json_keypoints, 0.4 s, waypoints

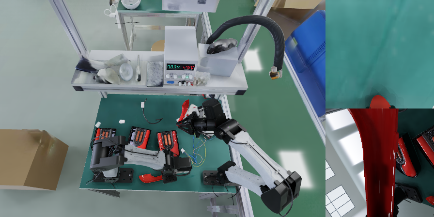R 192 -44 238, 21 80 -56, -43 -44 -79, 18. L 4 -3 27, -9 -6 -99, -97 -21 10, 18. Camera -147 31 971, 50 1 -86, 2 -100 1
{"right": {"points": [167.1, -140.1, 305.3, 200.3, -35.7, 252.8, 183.8, -52.6, 222.7]}, "left": {"points": [14.6, 5.1, 146.0, -14.5, -6.7, 28.6, 22.7, 1.4, 24.8]}}

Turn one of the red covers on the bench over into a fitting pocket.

{"right": {"points": [166.7, -139.3, 312.5, 200.3, -34.7, 261.6, 187.4, -48.3, 235.3]}, "left": {"points": [14.6, 5.0, 146.1, -13.3, -6.6, 28.6, 21.6, 1.1, 25.0]}}
